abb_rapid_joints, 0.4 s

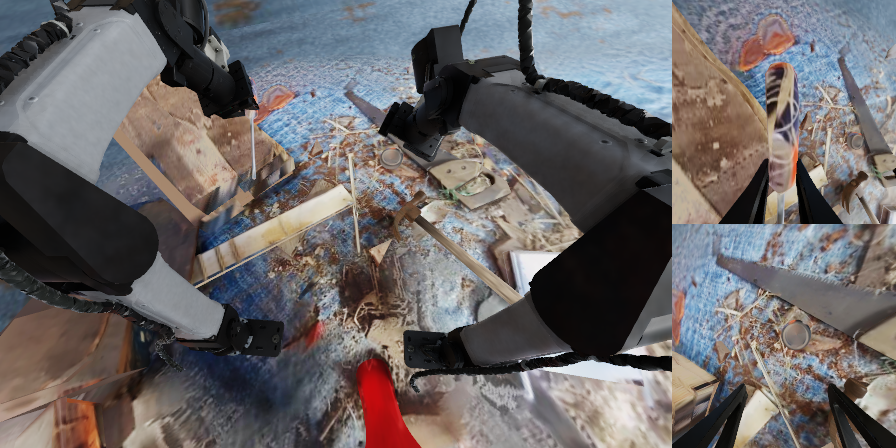R joints 15 104 86 -45 0 39, 432 -113 135, 44 12 -89, -33 -90 -29, 83. L joints 3 107 103 -58 9 -18, 459 226 194, 46 -14 -87, 25 -93 28, 27. Camera 56 1 554, 37 5 -93, 6 -100 -3
T_ROB_R: MoveAbsJ [15.3,104.3,86.3,-44.8,-0.2,38.6], vmax, fine, tool0;
T_ROB_R: g_MoveTo 82.5;
T_ROB_L: MoveAbsJ [3.1,107.1,102.5,-57.8,9.3,-18.0], vmax, fine, tool0;
T_ROB_L: g_MoveTo 27.3;

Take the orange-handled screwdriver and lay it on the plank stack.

T_ROB_R: MoveAbsJ [18.7,110.7,91.6,-49.0,9.7,47.4], vmax, fine, tool0;
T_ROB_R: g_MoveTo 83.3;
T_ROB_L: MoveAbsJ [9.4,109.2,108.0,-65.5,6.5,-7.1], vmax, fine, tool0;
T_ROB_L: g_MoveTo 0.0;
